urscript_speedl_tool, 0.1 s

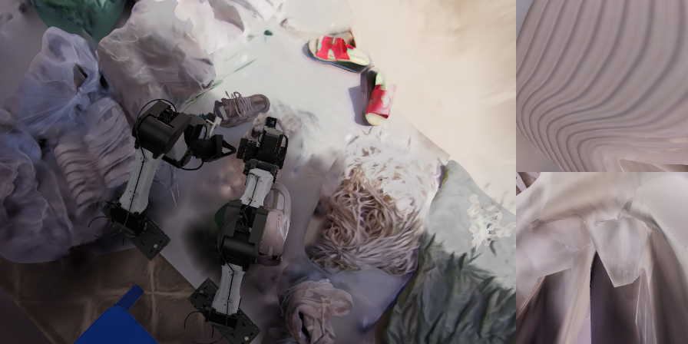R 9 1440 335, -8 87 50, 96 19 -19, 95. L -80 1516 342, 82 57 5, 57 -82 8, 0. Camera 1647, 0 98 18, 100 0 0

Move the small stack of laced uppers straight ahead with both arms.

speedl(in_tool([0.000, 0.000, 0.000, 0.00, 0.00, 0.00]), a=5) # right
rq_move(0) # right
speedl(in_tool([-0.006, -0.001, 0.026, -0.02, 0.02, 0.01]), a=5) # left
rq_move(255) # left
